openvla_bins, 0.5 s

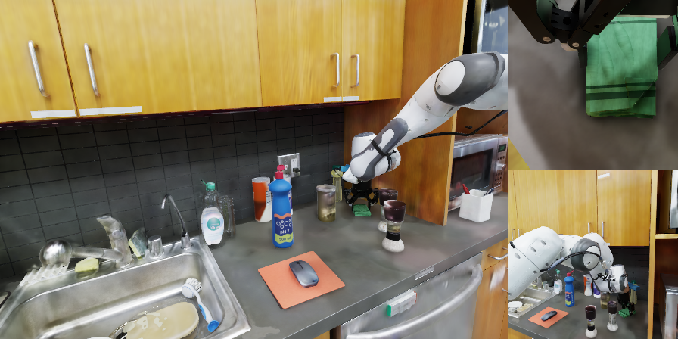R 465 172 1073, 15 89 42, -97 5 24, 62. Camera 441, -8 -97 -21

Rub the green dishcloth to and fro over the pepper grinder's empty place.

137 132 119 127 128 127 63
